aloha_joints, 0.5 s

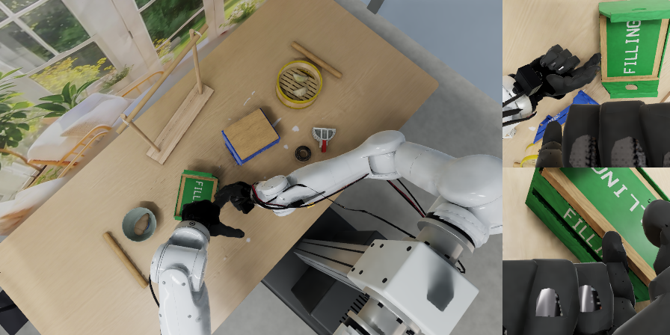R joints -61 -75 19 -86 94 5 -57, 438 109 81, 79 61 8, -6 -5 100, 24, tips -5 -136 176, 1 -179 181, 3 -140 115, 13 -136 104, 23 -130 90. L joints 57 -34 -58 -117 19 -17 -67, 355 159 261, -56 -11 -82, 78 -39 -49, 88, tips -68 99 180, -67 214 180, -9 137 114, 2 136 103, 13 133 91. Camera 287 129 1130, 12 -16 -98, -75 -66 1
[0.990, -0.600, -1.021, -2.034, 0.327, -0.292, -1.178, 0.95, -0.068, 0.099, 0.180, -0.067, 0.214, 0.180, -0.009, 0.137, 0.114, 0.002, 0.136, 0.103, 0.013, 0.133, 0.091, -1.070, -1.301, 0.334, -1.500, 1.636, 0.088, -0.995, 0.25, -0.005, -0.136, 0.176, 0.001, -0.179, 0.181, 0.003, -0.140, 0.115, 0.013, -0.136, 0.104, 0.023, -0.130, 0.090]

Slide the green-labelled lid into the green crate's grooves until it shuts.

[1.036, -0.600, -1.054, -1.951, 0.237, -0.218, -1.137, 0.97, -0.067, 0.099, 0.180, -0.066, 0.214, 0.181, -0.009, 0.137, 0.114, 0.002, 0.136, 0.103, 0.013, 0.133, 0.091, -1.091, -1.171, 0.325, -1.698, 1.616, 0.103, -1.057, 0.35, -0.006, -0.134, 0.177, 0.000, -0.181, 0.182, 0.003, -0.140, 0.115, 0.013, -0.136, 0.104, 0.023, -0.130, 0.090]
